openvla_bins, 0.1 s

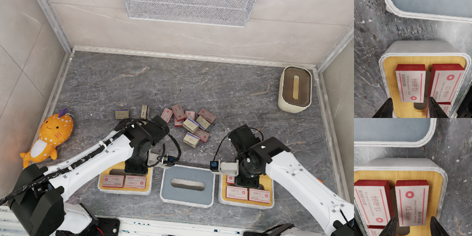R 211 193 826, -2 45 89, 14 -88 45, 42. L -128 155 824, -12 43 90, -4 90 -44, 44. Camera 917, 2 -45 -89

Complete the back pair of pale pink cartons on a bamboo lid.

127 110 133 130 131 142 191 137 114 131 130 120 98 204
